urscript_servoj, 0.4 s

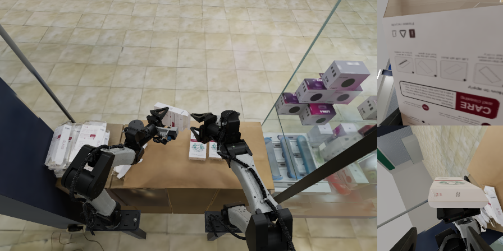R joints 11 65 48 -8 -35 97, 328 -78 255, 62 71 -34, -48 0 -88, 57. L joints -20 96 36 56 20 75, 405 31 183, 76 -64 -6, -22 -17 -96, 77. Camera -129 -47 943, 54 -1 -84, 1 -100 2
servoj([0.1942, 1.1305, 0.8449, -0.1382, -0.6120, 1.6875]) # right
rq_move(101) # right
servoj([-0.3534, 1.6678, 0.6248, 0.9771, 0.3490, 1.3144]) # left
rq_move(47) # left

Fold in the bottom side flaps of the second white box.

servoj([0.2608, 1.2549, 0.8579, 0.0120, -0.5793, 1.7212]) # right
rq_move(99) # right
servoj([-0.3544, 1.6678, 0.6243, 0.9718, 0.3480, 1.3112]) # left
rq_move(52) # left
